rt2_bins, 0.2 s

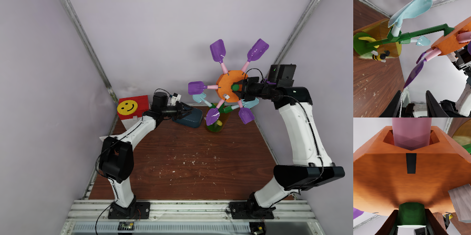R 466 -227 414, 78 44 -46, -50 -2 -87, 32. L 434 -10 282, 20 -96 -19, -16 -22 96, 36. Camera -49 63 800, 64 1 -77, 0 -100 -1

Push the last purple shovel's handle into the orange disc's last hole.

0 128 126 128 129 129 135 255 128 128 128 128 128 128 154
